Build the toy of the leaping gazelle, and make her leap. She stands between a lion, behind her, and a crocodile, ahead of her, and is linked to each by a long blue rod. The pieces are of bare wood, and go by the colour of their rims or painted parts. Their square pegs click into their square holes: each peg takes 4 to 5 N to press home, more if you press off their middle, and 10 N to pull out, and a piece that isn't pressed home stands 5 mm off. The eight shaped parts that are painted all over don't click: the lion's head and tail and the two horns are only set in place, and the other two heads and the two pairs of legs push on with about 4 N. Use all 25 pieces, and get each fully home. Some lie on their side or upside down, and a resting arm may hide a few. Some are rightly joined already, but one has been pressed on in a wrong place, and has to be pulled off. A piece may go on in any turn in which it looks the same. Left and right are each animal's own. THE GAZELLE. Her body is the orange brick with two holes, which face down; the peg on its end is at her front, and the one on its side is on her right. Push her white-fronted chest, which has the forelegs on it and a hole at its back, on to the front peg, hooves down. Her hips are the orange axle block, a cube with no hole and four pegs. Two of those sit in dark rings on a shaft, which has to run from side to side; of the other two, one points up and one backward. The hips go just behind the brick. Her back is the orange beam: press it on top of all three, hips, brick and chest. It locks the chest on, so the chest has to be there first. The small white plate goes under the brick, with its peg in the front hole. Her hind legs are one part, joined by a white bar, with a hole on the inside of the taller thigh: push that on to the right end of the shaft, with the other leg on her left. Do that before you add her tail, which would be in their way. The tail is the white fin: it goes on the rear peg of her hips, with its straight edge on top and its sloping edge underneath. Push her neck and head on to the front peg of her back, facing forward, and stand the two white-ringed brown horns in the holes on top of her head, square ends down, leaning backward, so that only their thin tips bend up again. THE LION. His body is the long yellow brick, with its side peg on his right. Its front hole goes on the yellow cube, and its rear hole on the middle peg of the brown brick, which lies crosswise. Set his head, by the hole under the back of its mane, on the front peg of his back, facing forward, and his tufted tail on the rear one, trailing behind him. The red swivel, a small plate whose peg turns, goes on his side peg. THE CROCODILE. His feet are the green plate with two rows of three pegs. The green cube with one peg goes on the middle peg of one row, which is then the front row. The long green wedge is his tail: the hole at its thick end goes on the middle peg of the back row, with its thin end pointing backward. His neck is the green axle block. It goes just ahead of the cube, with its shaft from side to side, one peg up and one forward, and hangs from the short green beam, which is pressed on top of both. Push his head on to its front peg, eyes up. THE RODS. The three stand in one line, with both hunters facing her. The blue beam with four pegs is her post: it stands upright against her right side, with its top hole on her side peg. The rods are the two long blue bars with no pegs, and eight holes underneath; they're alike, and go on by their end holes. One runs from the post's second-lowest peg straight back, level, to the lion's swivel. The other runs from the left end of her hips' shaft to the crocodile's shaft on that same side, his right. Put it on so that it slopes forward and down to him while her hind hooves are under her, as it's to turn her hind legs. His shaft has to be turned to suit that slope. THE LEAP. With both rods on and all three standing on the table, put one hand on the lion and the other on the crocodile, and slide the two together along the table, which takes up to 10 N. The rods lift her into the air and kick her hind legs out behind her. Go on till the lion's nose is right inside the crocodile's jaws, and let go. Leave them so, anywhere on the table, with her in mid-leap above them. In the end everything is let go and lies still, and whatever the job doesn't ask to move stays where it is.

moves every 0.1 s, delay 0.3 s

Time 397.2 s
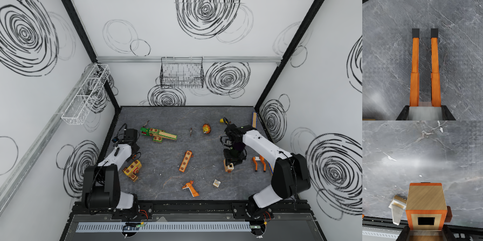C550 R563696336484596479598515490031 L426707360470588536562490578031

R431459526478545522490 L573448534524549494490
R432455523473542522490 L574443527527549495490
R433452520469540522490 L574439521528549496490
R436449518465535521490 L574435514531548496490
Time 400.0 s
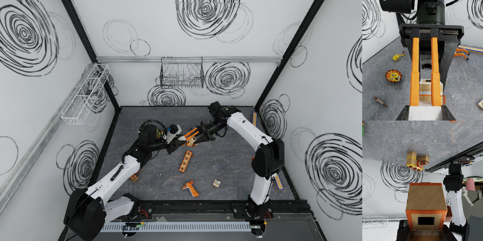C550 R516665355421555473537508408031 L506656351589525538538505408031

L504491496503503498490
L504491496503503498490
L504491496503503498490
L504491496503502498490
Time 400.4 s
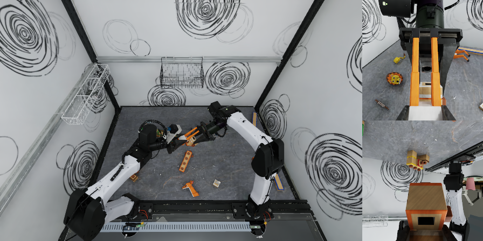C550 R516665355421555473537508408031 L506656351589524539538506408031

L504492496503502498490
L503491496503502498490
L503491497503502498490
L503491497503502498490
L503492497503502498490
L503491497503502498490
L503491497503502498490
L503492497503502498490
L503491497503502498490
L503491497503502498490
L503498496501502499490
L503504496
L503509496499502499490
L504508496
L504501497
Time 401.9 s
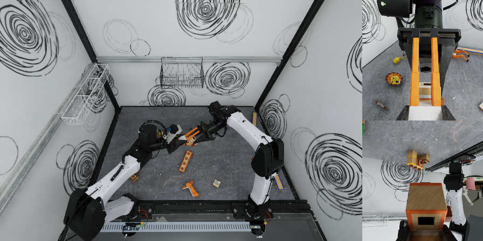C550 R516665355421555473537509408031 L506656351589524538538506408031

R500498499 L504499497
R500498499 L505494497501502498490
R500498499 L507489498502503498490
R500498500 L507486498503503497490
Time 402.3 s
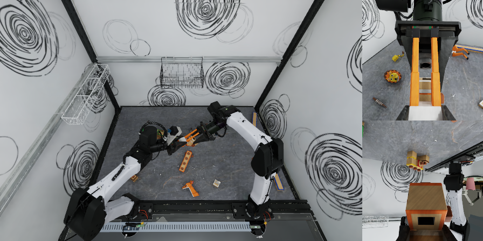C550 R516666355421555473537508407031 L506659351589524538538506408032

R500498500 L508484498504503497490
R499498499 L507484498504503497490
R499498499 L507484498504503497490
R499498499 L506485498503502497490
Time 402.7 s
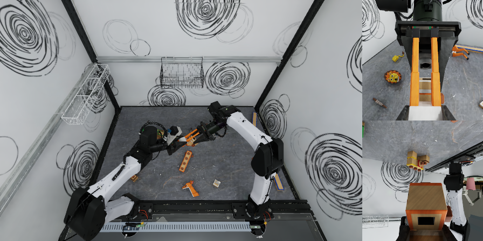C550 R516666355421555473537508407031 L506659351589524538538506408032

R499498499 L506484498503502497490
R499498499 L506485498503502497490
R499498499 L506485498503502497490
R499498499 L506485498503502497490
R499498499 L505485498503502497490
R499498499 L505485499503502497490
R499498499 L505485499503502497490
R499498499 L505485499503502497490
